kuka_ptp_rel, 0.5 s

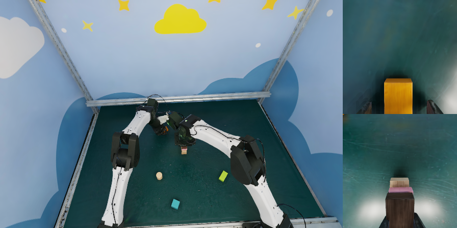R joints 42 133 116 -62 10 41, 397 -1 74, 25 -1 -97, -2 -100 0, 28. L joints -15 151 133 -56 19 49, 535 115 17, 17 -37 -91, -91 -41 0, 57. Camera -45 65 832, 65 -1 -76, -5 -100 -3

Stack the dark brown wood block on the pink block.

R: PTP_REL {A1 0.00, A2 0.12, A3 0.23, A4 -0.11, A5 0.08, A6 -0.07}
R: GRIP(0.0)
L: GRIP(57.0)
